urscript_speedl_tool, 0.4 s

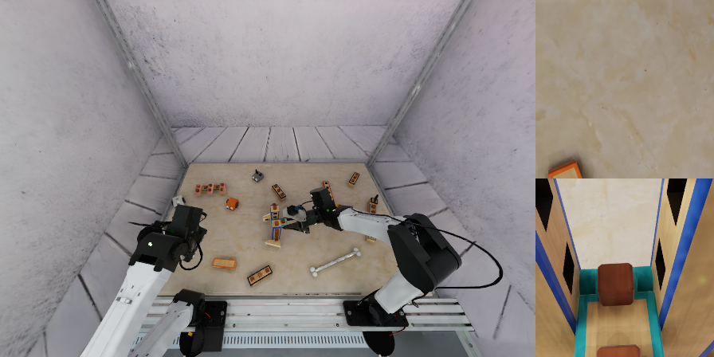R 73 672 334, -87 49 1, -3 -9 100, 31. L -256 592 239, -22 86 46, 42 -34 84, 51. Camera 784, 0 76 65, 100 0 0

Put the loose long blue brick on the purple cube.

speedl(in_tool([-0.034, -0.001, 0.011, 0.02, -0.04, 0.10]), a=5) # right
rq_move(255) # right
speedl(in_tool([0.000, 0.000, 0.000, 0.00, 0.00, 0.00]), a=5) # left
rq_move(112) # left
